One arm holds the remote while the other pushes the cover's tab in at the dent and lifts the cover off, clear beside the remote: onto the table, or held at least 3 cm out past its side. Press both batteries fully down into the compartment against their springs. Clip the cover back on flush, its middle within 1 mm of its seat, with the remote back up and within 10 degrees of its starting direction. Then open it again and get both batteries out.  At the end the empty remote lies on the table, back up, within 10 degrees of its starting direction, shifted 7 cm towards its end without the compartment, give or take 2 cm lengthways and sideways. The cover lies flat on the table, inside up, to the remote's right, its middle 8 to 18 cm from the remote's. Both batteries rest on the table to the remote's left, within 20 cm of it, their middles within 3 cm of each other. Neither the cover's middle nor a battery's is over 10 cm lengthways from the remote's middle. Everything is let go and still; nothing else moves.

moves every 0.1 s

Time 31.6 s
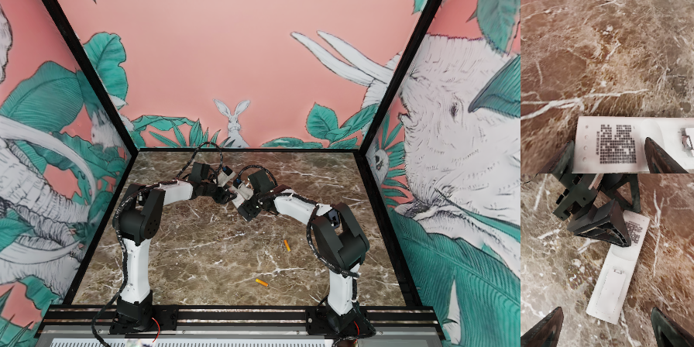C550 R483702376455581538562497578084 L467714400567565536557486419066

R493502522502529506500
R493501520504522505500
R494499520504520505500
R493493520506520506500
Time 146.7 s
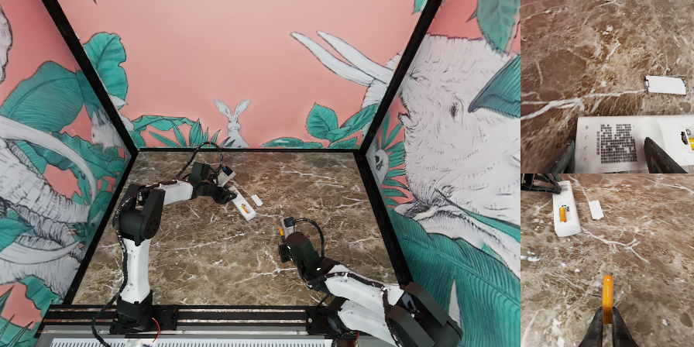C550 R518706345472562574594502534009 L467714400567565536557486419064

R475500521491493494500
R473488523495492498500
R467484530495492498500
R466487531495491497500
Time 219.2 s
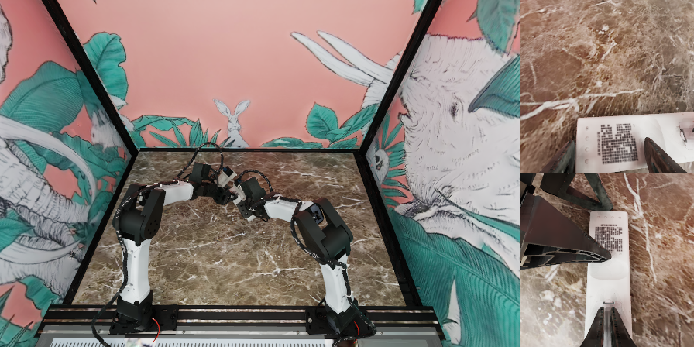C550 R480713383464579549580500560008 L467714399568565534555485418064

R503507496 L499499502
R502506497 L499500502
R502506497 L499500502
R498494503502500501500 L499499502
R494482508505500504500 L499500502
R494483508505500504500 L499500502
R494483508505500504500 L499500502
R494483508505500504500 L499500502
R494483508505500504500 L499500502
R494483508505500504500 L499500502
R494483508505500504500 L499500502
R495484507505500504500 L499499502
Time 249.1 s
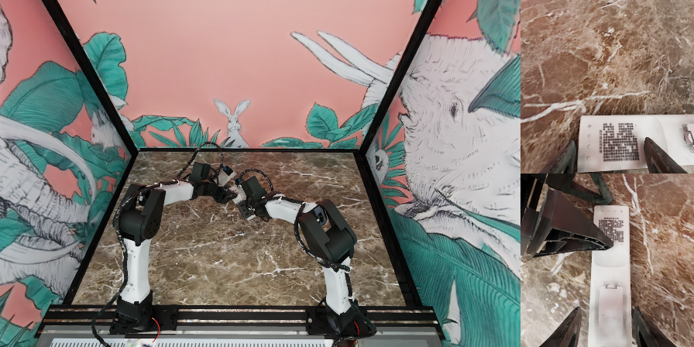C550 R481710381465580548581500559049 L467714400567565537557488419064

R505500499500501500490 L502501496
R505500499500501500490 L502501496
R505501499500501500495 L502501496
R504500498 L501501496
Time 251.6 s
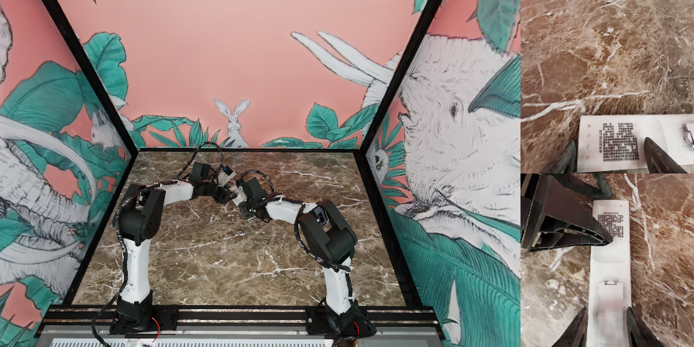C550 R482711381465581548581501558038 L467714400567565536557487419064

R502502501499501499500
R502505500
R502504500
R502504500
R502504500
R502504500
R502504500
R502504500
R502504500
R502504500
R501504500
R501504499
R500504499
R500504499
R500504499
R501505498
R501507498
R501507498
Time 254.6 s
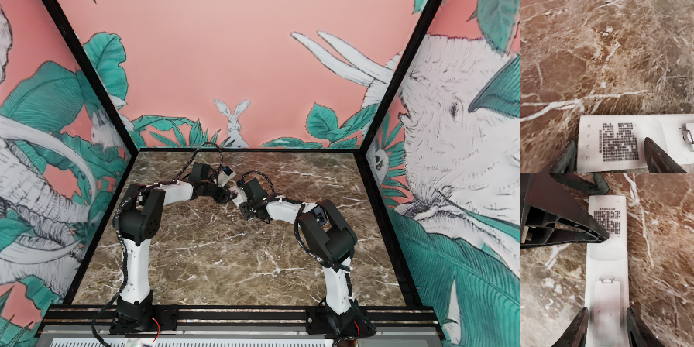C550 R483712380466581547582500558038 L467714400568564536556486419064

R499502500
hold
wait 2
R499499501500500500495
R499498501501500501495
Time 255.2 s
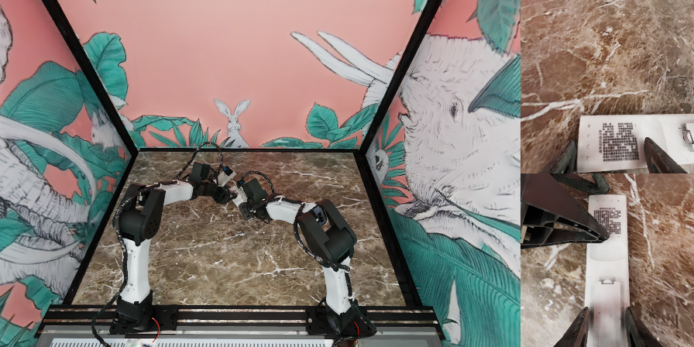C550 R483713381466581547582501558034 L467714400568564536556486419064

R500498501501500500492
R500499501501500500492
R500499501500500500492
R500499500500500500492
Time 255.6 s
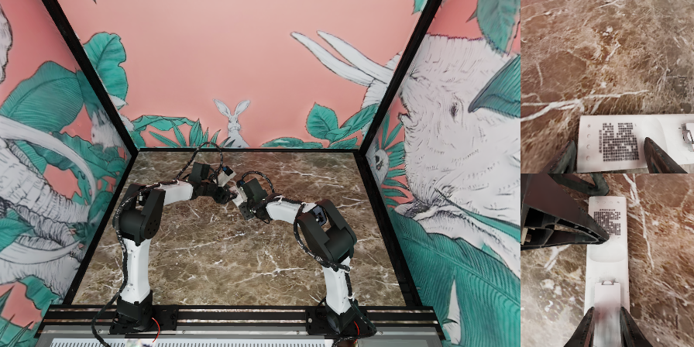C550 R483712381466581548582500558024 L467714400568564536556486419064

R500499500500500500492
R500499500500500500492
R500499500500500500495
R498496503502500501506
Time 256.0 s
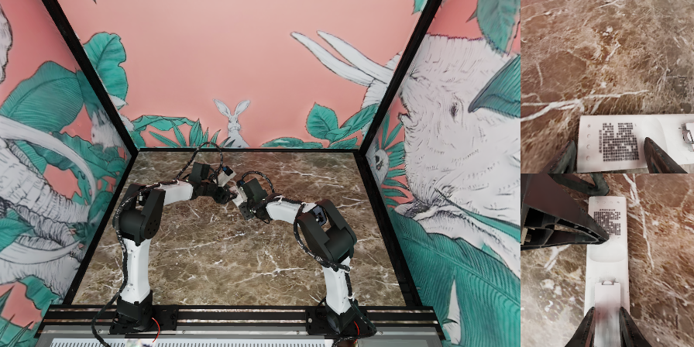C550 R483712381466581548582500557024 L467714400568564536556486419064

R496493506503500502500
R495489508504500503500
R493484510505500504500
R493484509505500504500
R493484509505500504500
R494484509505500504500
R494484509505500504500
R494484509505500504500
R494484509505500504500
R494484509505500504500
R494484509505500504500
R494485509505500504500
R494485508505500503500
R494485508505500503500
R494486508505500503500
R494486508505500503500
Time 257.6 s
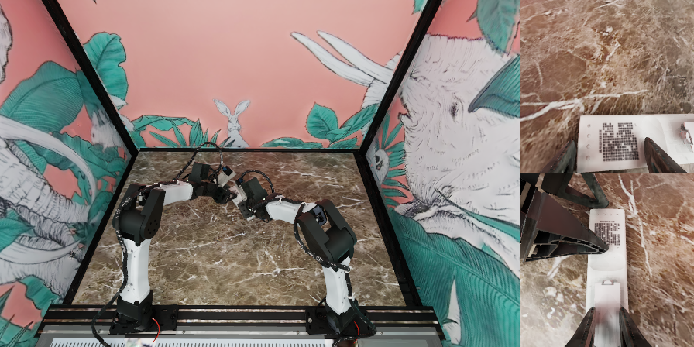C550 R481710383463578551582501557024 L467714400568564536556486419064

R498491503
R502497498
R503499496
R503499496
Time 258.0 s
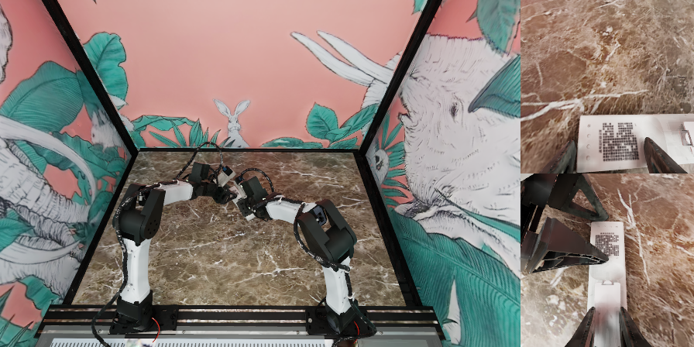C550 R480709384462576553582501557024 L467714400568564536556486419064

R504500495
R504500495498500498500
R504500495498500498500
R504500495498500498500
R504500495498500498500
R504500495498500498500
R504500495498500498500
R505485494500500500500 L500494502501500500520
R505470493502500502500 L501489502502500499520
R505467494503500502500 L502486502503500499511
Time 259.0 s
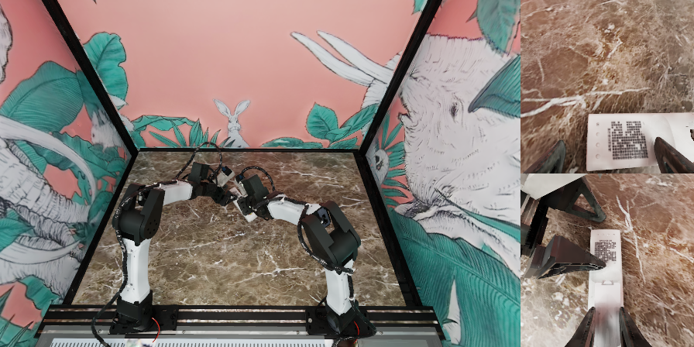C550 R481702384461574555582501557024 L466715400567565536557485419083

R506476493 L503474502505501499500
R507491490 L504461503507501498500
R507515490495500496500 L504461504507501498500
R506528491493500495500 L506461508508501497500
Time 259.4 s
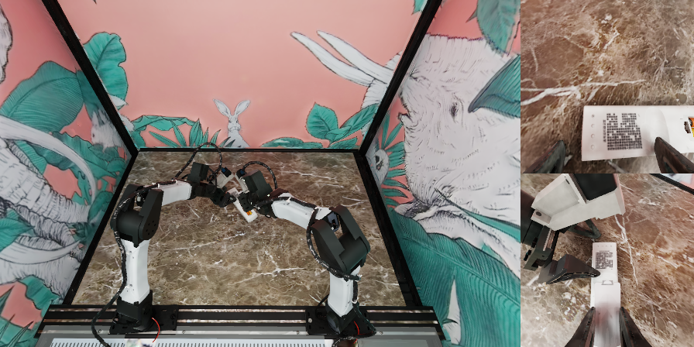C550 R482696383460572557582501557024 L465715397566568533557483420083

R505535492492499494500 L507460512511501496500
R505534492493499494500 L508459515512501495500
R505534492493499495500 L508464515511501495500
R504530493494500495500 L509468515511501496500
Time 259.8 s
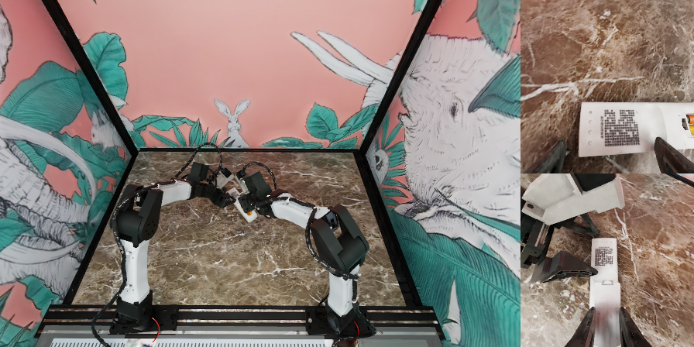C550 R482698382460573556582501557024 L465715396565569532558482420083

R504528493494500496500 L508471515510501496500
R503526494494499496500 L508474514509501496500
R503527494494499496500 L508477514509501496500
R503526494494499496500 L508480514508501496500
R503526494494499496500 L508482514508501496500
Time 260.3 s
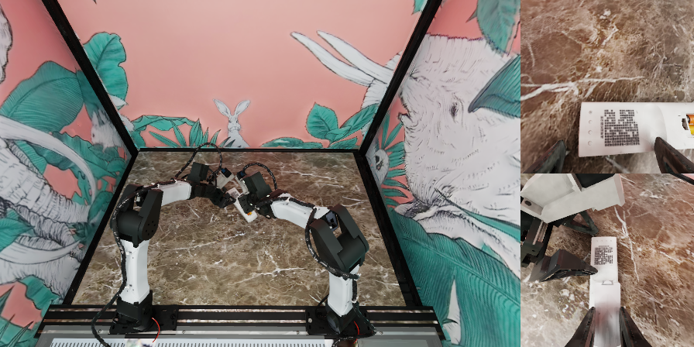C550 R482698382461573555582501557024 L465715396565569532558482420083

R503526494495499496500 L508484514507501497500
R503525494495499496500 L508484514507501497500
R503525494495499496500 L508484514507501497500
R503525494495499496500 L508484514507501497500
R503525494495499496500 L508483514507501497500
R503525494495500496500 L508484513508501497500
R503523494495500497500 L507484512508500497500
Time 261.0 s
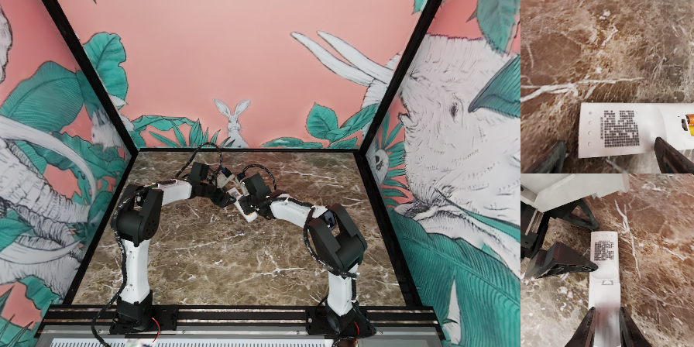C550 R482701382462575554582501557024 L465715396565569531557482420083

R502515496497500498500 L506484512508500497500
R501508498 L506484512508500497500
R500506498 L506484512508500497500
R500506498 L506484512508500497500
R500506498 L506484512508500497500
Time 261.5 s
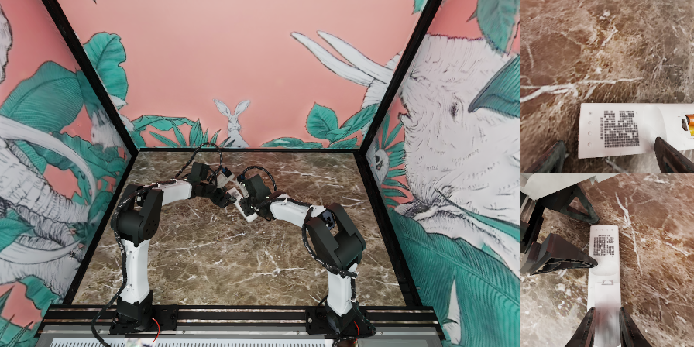C550 R483703381463576553582500557024 L465715396565569531557482420083

R501506498 L506484512507500497500
R501506498 L505485511507500497500
R500505499 L504486509505500497500
R500504499 L504487508505500497500
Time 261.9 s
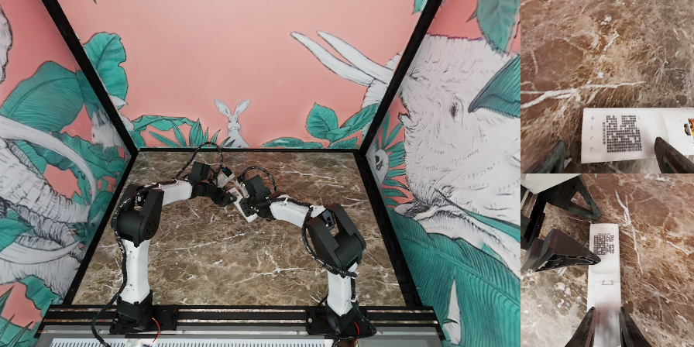C550 R483703381463577552582500557024 L465715397565568533557484420083

R500504499 L504487507504500497500
R500504499 L504487507504500497500
R500504499 L504488507504501497500
R500504499 L504487507504501497500
R500503500 L504487507504501497500
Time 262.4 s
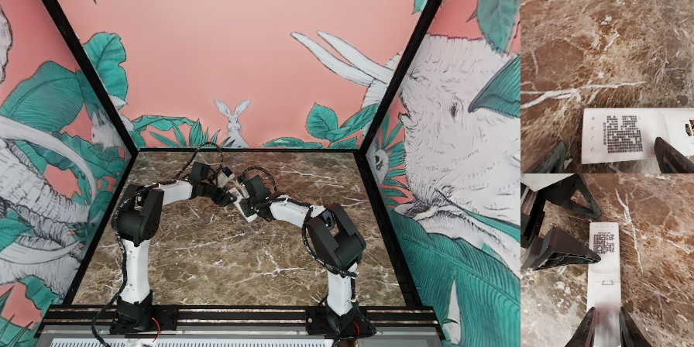C550 R483704381463577552582500557024 L465715398565568533557484420083

R499502500 L504486507504501497500
L504487507504500497500
L504487507504501497500
L504487507504501497500
L504487507504501497500
L504487507504501497500
L504486507504501497500
L504487507504500497500
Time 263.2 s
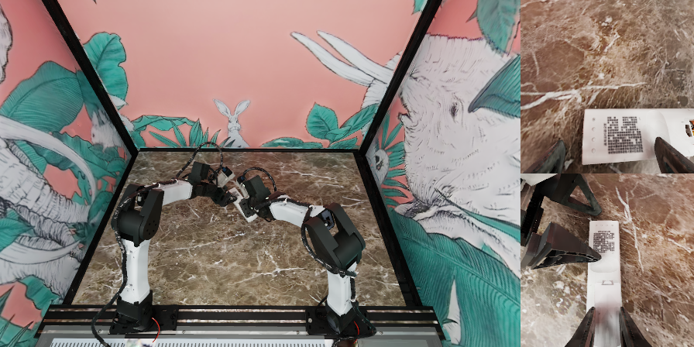C550 R483704381463577552582500557024 L466714398565568534557484420083

L504488506504500497500
L503489504503501497500
L503490503502501498500
L503491503
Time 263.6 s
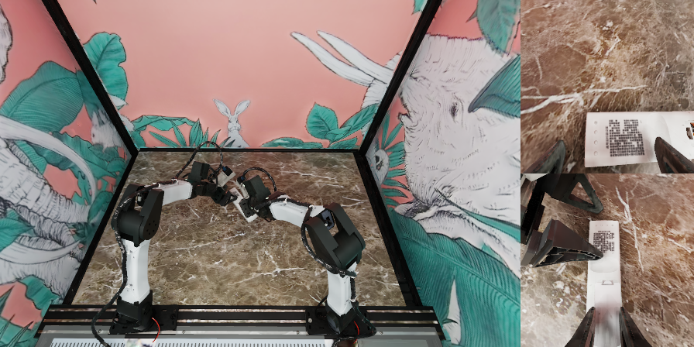C550 R483704381463577552582500557024 L466714399566567535557485419083

L503491503
L503491502
L503492502
L502492502
L502492502
L502492501
L502492502
L502492502
L502492502
L502492501
L502492502
L502493501
L502492501
L502493501
L502493501
R500478499500501508500 L498478498503500497500
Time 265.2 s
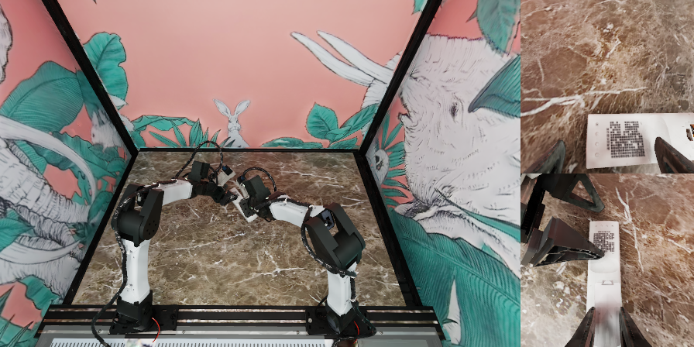C550 R483704381463577552582501557024 L466713399566567535557486419083

R499455498500501516500 L493462494504500496500
R498451495498502520500 L489449491506500496500
R498451493497501523500 L487438488507500495500
R497466490496500518500 L488446491507500495500
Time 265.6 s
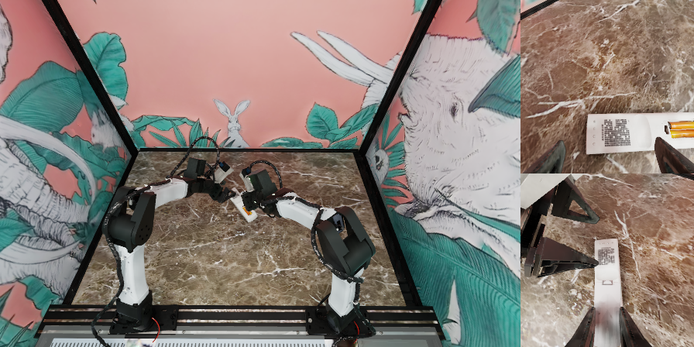C550 R484694382454571553583514554024 L465702398567563538557489419083

R496478487493499517500 L486462486501498492500
R495481486491499518500 L486478480494497489500
R496475486491500521500 L487487476489495485500
R496468488492500523500 L490483478489493481500
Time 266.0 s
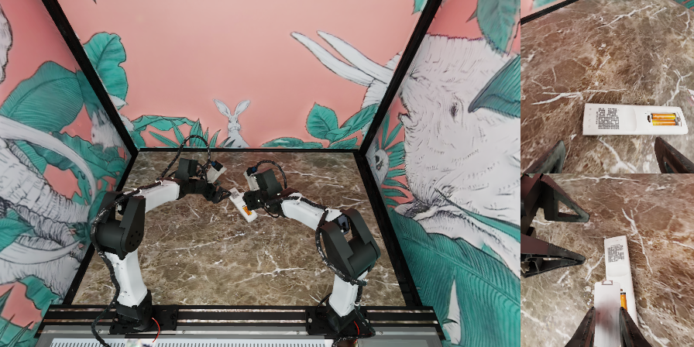C550 R484692379445569548581531550024 L460700393571560537559479422083

R495468488493500524500 L493478481491492478500
R493472488492499525500 L496475483492491477500
R493478487492499525500 L496474486492491476500
R493480488492499524500 L496473487492491475500
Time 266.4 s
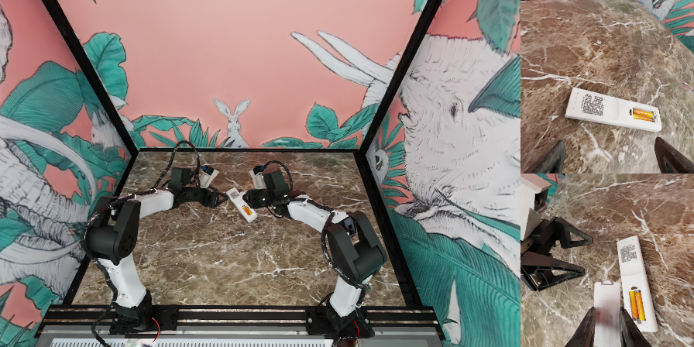C550 R484690377434561544575551543024 L458700386577552537561458433083

R493479488493499525500 L495473487492491475500
R492475489494499525500 L495473486493491475500
R492482490492499525500 L496472486493491476500
R492489491491499524500 L496471486494491476500
